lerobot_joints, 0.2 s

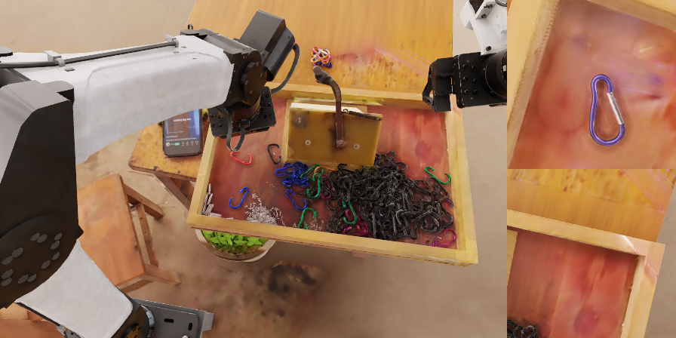R joints 0 96 77 -47 -6 -13, 397 -215 139, 40 10 -91, 23 -97 -1, 91. L joints -23 106 69 -40 -14 -41, 363 118 46, 29 14 -95, 33 -94 -3, 36. Camera 62 7 558, 38 14 -91, 16 -98 -8
{"right_j1.pos": 0.0, "right_j2.pos": 95.8, "right_j3.pos": 76.6, "right_j4.pos": -46.9, "right_j5.pos": -5.7, "right_j6.pos": -12.6, "right_grip.pos": 96, "left_j1.pos": -23.3, "left_j2.pos": 105.7, "left_j3.pos": 68.8, "left_j4.pos": -40.3, "left_j5.pos": -13.8, "left_j6.pos": -41.2, "left_grip.pos": 38}

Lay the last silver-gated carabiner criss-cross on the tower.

{"right_j1.pos": 0.0, "right_j2.pos": 95.8, "right_j3.pos": 76.6, "right_j4.pos": -46.9, "right_j5.pos": -5.7, "right_j6.pos": -12.6, "right_grip.pos": 97, "left_j1.pos": -26.2, "left_j2.pos": 103.8, "left_j3.pos": 61.1, "left_j4.pos": -23.7, "left_j5.pos": -23.0, "left_j6.pos": -42.8, "left_grip.pos": 39}
